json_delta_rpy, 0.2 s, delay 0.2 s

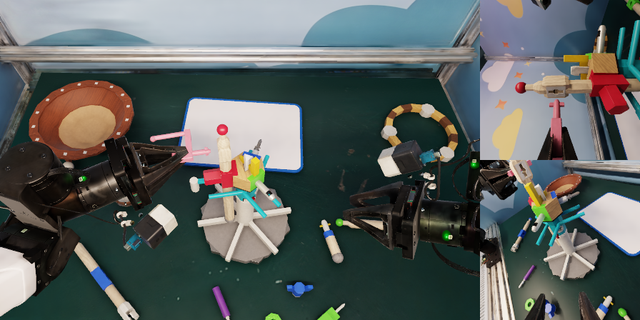R 234 -175 212, 38 82 -43, 79 -53 -30, 31. L 294 94 269, 42 -91 1, -3 -3 -100, 10. Camera 4 10 703, 54 -1 -84, -1 -100 1

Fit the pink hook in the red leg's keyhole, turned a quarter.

{"right": {"grip": 0.33}, "left": {"position": {"x": 0.4, "y": -5.4, "z": 0.5}, "rotation": {"roll": 0.3, "pitch": -0.2, "yaw": -0.1}, "grip": 0.00}}
